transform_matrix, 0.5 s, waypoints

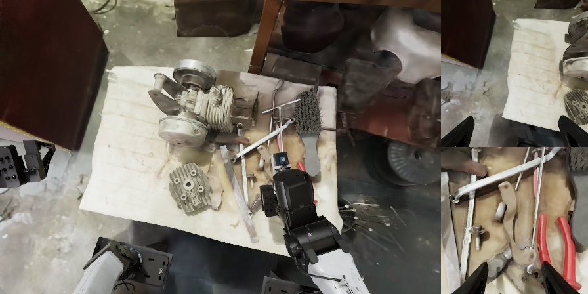R 272 -109 72, 51 12 -85, 34 -94 7, 61. L 195 395 298, 55 13 -83, 25 -97 1, 95. Camera 146 17 751, 28 6 -96, 21 -98 0
right matrix: 0.792 0.338 0.509 0.272 0.326 -0.938 0.118 -0.109 0.517 0.073 -0.853 0.072; gripper: 0.061
left matrix: 0.799 0.254 0.545 0.195 0.218 -0.967 0.131 0.395 0.561 0.014 -0.828 0.298; gripper: 0.095

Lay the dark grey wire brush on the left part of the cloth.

right matrix: 0.753 0.266 0.602 0.343 0.285 -0.956 0.067 -0.169 0.593 0.121 -0.796 0.104; gripper: 0.060
left matrix: 0.798 0.254 0.546 0.195 0.217 -0.967 0.131 0.395 0.562 0.014 -0.827 0.298
